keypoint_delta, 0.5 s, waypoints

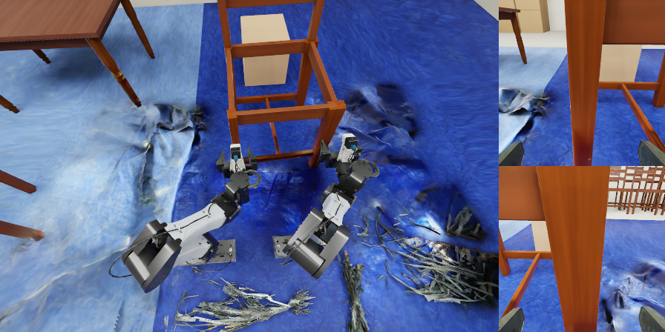R 299 644 455, -7 1 100, 100 -3 7, 91. L -62 654 424, -11 4 99, 99 -1 11, 91. Camera 957, -2 87 49, 100 2 0

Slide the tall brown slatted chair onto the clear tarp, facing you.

R500502500496500500505501501 L500500500504500501496500499
